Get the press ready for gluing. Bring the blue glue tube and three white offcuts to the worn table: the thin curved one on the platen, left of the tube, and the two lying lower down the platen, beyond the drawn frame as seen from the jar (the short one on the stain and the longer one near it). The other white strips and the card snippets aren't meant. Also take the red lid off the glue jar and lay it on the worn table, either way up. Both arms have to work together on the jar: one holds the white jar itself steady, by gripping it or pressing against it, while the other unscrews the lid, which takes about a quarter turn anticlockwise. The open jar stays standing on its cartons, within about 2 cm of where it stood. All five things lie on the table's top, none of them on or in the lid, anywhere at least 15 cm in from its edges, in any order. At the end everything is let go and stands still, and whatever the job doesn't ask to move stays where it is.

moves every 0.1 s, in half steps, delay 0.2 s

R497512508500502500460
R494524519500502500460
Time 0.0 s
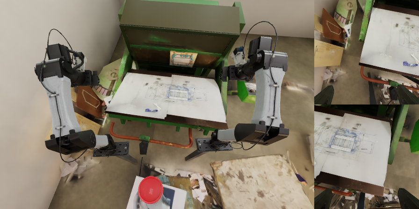C562 R591640363495589545600503505093 L415638356498588548600499506092

R489546537500506498460
R480560548502508498476
R476588563498514498489
R475604573498518498500
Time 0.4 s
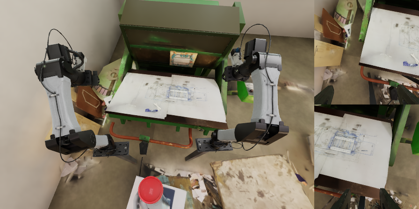C562 R589645367496589546600502505036 L415638356498588548600499506092

R474620581496520496500
R472626583496522496500
R472628585496524496500
R474628585496524496500
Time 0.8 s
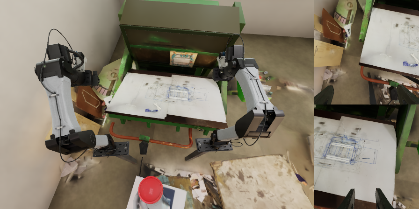C562 R584664381499589546600501501031 L415638356498588548600499506092

R474628585495524494500
R472628587497524494500
R472626587499524494500
R472624589499524494500
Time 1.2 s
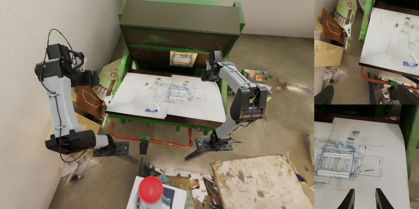C562 R578686397504589544600499492031 L415638356498588548600499506092

R471614599503524494500
R469602613510522495500
R469594613512522495500
R468592607510520495500
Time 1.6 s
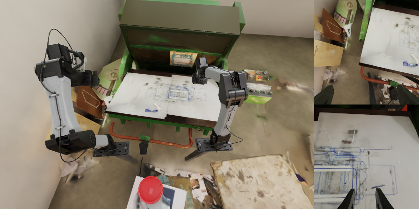C562 R573712409511591539599495484031 L415638356498588548600499506092

R471578595510518495500
R474564587510518497500
R481540572512514497500
R485524558512512497500
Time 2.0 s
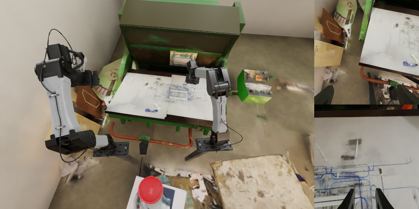C562 R569731423516591538597493476031 L415638356498588548600499506092

R489506537510508497500
R492496527508506497500
R494490521506504499500
R494488521506504499500
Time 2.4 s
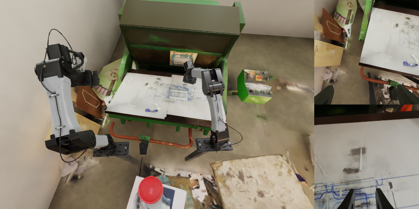C562 R567737430518590539596493472031 L415638356498588548600499506092

R494492519506504499500
R494494517506504499500
R495496513
R497496506
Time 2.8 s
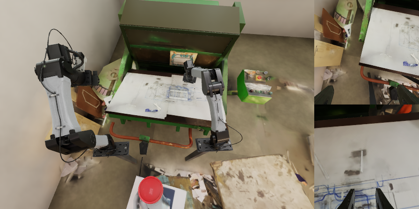C562 R567737431519590540595493471031 L415638356498588548600499506092

R498498504
hold
hold
hold
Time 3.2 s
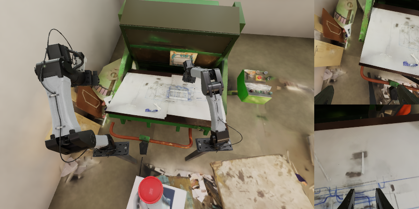C562 R566736432519589540595493470031 L415638356498588548600499506092

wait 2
R501508508
R501516514
R506534520
R510550525
R515564527
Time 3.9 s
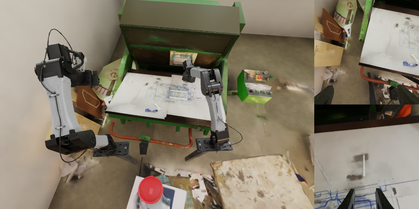C562 R566738434519589541595493470031 L415638356498588548600499506092

R517572527500498498500
R516564519
R519552512
R521534508
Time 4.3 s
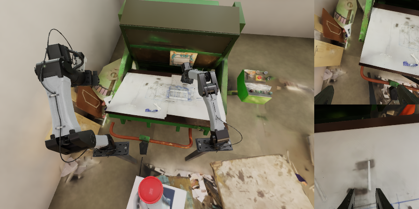C562 R565749438519589542595493470031 L415638356498588548600499506092

R519524510
R517520506
R516520502
R516516500
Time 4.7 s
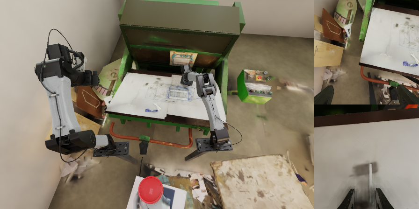C562 R566756439520589542595493470031 L415638356498588548600499506092

R518514496
R518512494
R518512494
R518512494
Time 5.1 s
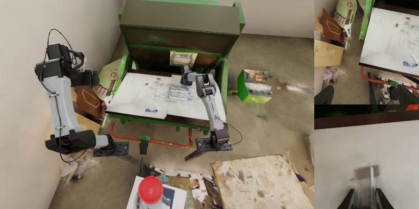C562 R566756440519588543595494470031 L415638356498588548600499506092

R518512494
R516512495
R509512493
R503510492
R499510492
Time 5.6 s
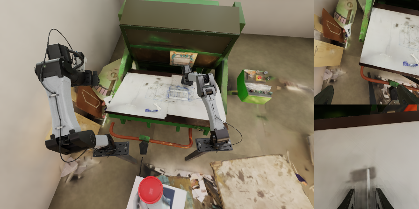C562 R568756440520588543595493470031 L415638356498588548600499506092

R499510492
R499510492
R499510492
R499510492
R499508492
R499508492
R499508494
R499508494
R499508494
R499508494
R499508494
R499508494
R499508494
R501508494
R501506494
R499506494
R501508494498500500495
R501510494498500500495
R501510492498500500492
R503510492498500498492
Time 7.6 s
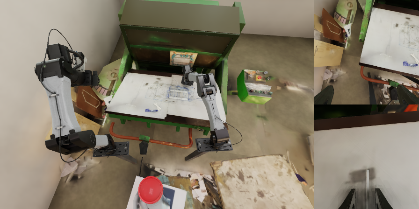C562 R567756440519588543595494470028 L415638356498588548600499506092

R505510491498502498492
R505508491498502498492
R505500493498502496492
R506490495498502496494
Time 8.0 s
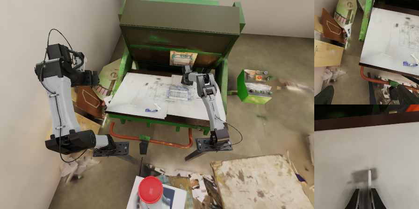C562 R567757440518588544596495471016 L415638356498588548600499506092

R508470499498502498495
R508450503498502498495
R508422501500502498495
R509398505
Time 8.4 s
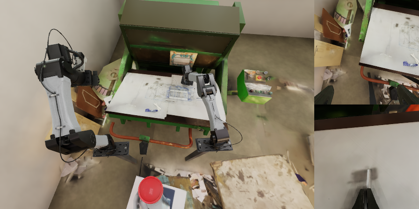C562 R567756440518589543596494471004 L415638356498588548600499506092

R507384507508502499500
R502370516514502501500
R498366526518502502500
R497364536522500502506
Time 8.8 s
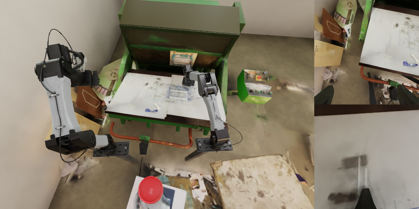C562 R569754434520592534595490471001 L415638356498588548600499506092

R495370549526500504500
R493376555526502504500
R494380559526502504500
R492384559526502504500
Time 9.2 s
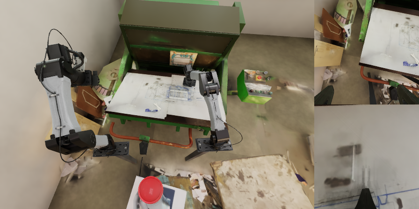C562 R570752430521593531595488472002 L415638356498588548600499506092

R492382563528502503500
R492382563530502503500
R492386561528502503500
R493400553524502502500
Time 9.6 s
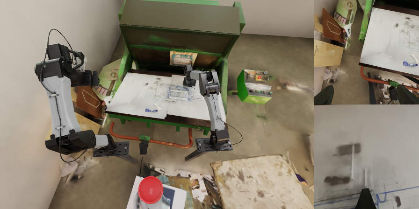C562 R570751430520593531595488472002 L415638356498588548600499506092

R496428539518502500500
R500462520510502499500
R501490506
hold
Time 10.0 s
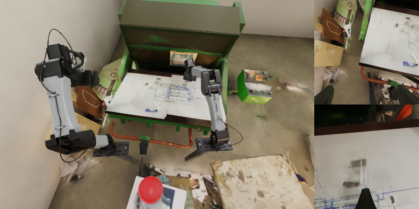C562 R569738437519589541595493471002 L415638356498588548600499506092

hold
hold
R498504500
R498504500
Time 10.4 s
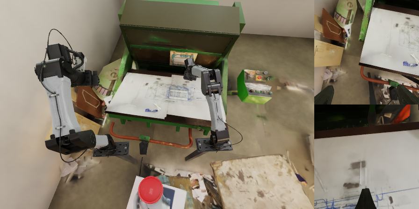C562 R569737437520589542595492471002 L415638356498588548600499506092

R498506498
R500508496
R500508496
R500508496
R500508496
R510500483
R519494470498502500500
R536482438498506500500
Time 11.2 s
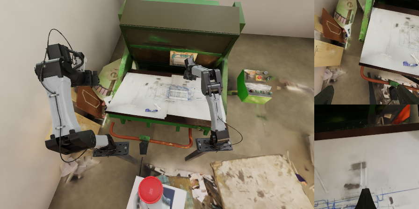C562 R569736438520588542595493470002 L415638356498588548600499506092

R553460423500508500500
R573436403502512502500
R586426387502512502500
R592430369502510502500
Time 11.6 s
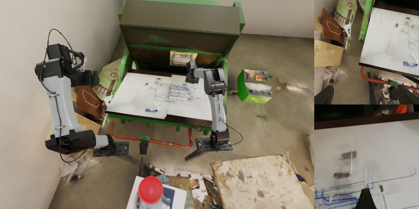C562 R574735428521589540594492468002 L415638356498588548600499506092

R593438361502508502500
R591448353500504504500
R588454351498502504500
R586460351500500504500
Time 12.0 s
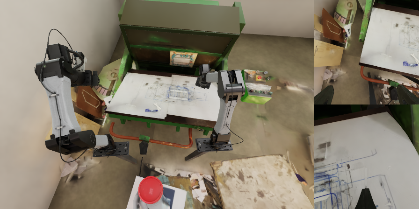C562 R591723408525588542591494459002 L415638356498588548600499506092

R582464352500500504500
R580472350500504504500
R578478350500506504500
R578486348500512504500
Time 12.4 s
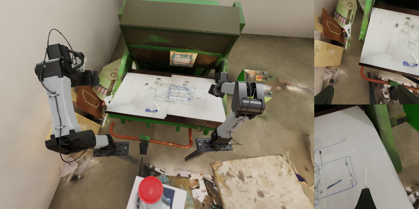C562 R608713384527587542587496451002 L415638356498588548600499506092

R576494348501516506500
R572504347499524506500
R568510347499530506500
R560516346499538506500
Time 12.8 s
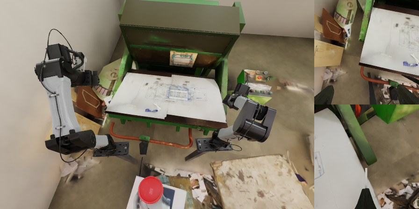C562 R626707359534585540578498437002 L415638356498588548600499506092

R556518346499544506500
R547520343499552508500
R543522341499558508500
R533524340499564508500
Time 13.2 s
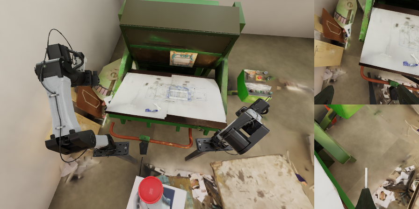C562 R641706332546584528554499416002 L415638356498588548600499506092

R525526339501564508500
R515528338501568508500
R509530340503570506500
R503534345502572504500
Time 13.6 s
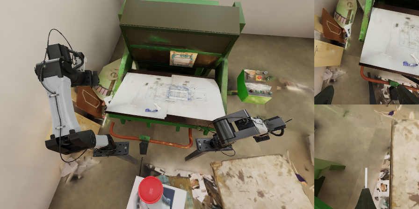C562 R652706303554584506513499401002 L415638356498588548600499506092

R499534345502574502500
R495534344500578500500
R495532340498580498500
R498528333495582494500
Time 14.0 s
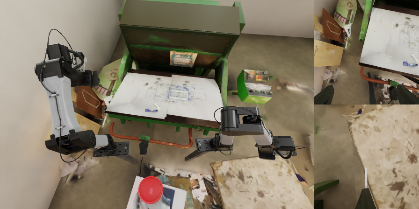C562 R655708275554582483470500405002 L415638356498588548600499506092

R500528329493582493500
R498534327493578495500
R496540328491576495500
R496544328491570495500
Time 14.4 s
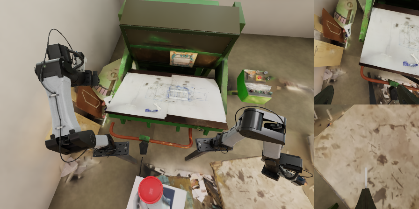C562 R656712246544579457431499427002 L415638356498588548600499506092

R492546330492566497500
R492550330492560499500
R494550332492554497500
R495552338494546499500
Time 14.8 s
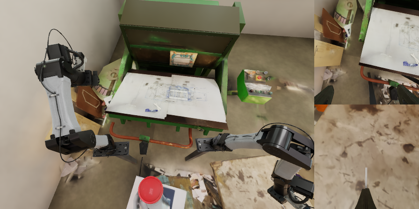C562 R658718216527574439409499458002 L415638356498588548600499506092

R493556344496538500500
R492556368500528502500
R492556390502520504500
R491550425504512504500
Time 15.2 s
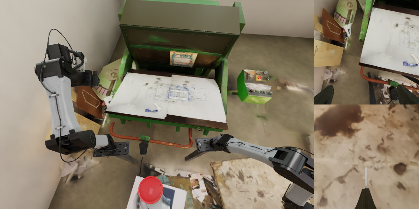C562 R660724187513570430402500482002 L415638356498588548600499506092

R493544444504508504500
R492538475504504504500
R491534493504502504500
R490534505507500505500
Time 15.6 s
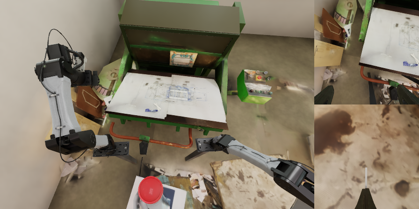C562 R660727173508570429401501490002 L415638356498588548600499506092

R492532505507500505500
R490532505507500505500
R491534507507500505500
R491530507505500506500
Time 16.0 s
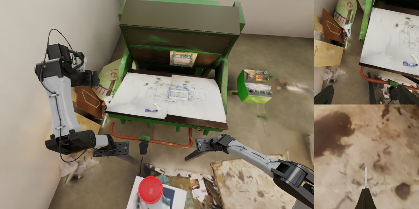C562 R660728172508570429400501490002 L415638356498588548600499506092

R492518505
R496506500
hold
hold
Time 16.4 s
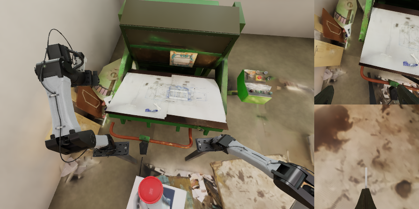C562 R659732173506571430400499490002 L415638356498588548600499506092

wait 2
R499510494
R503520488
R506538475
R509550465
R512560461
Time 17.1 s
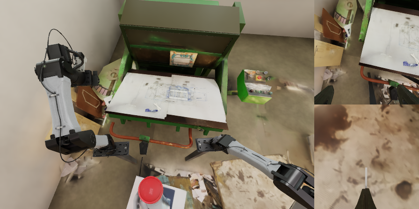C562 R659734172505572431400498491002 L415638356498588548600499506092

R512568461
R513560471
R512550481
R513534489500496496500
